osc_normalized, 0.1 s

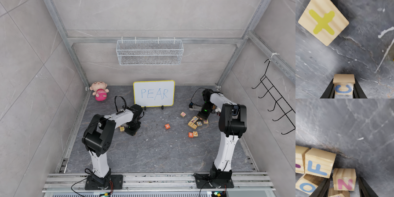R 401 -336 13, -3 0 -100, 82 -57 -2, 47. L 289 155 13, 0 -1 -100, 87 -50 0, 29. Camera -124 72 884, 63 -1 -77, -1 -100 1

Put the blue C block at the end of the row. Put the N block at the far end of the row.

[-0.012, 0.000, -0.001, 0.003, 0.010, 0.001, 0.94, -0.001, -0.002, 0.030, 0.000, 0.000, 0.000, 1.00]
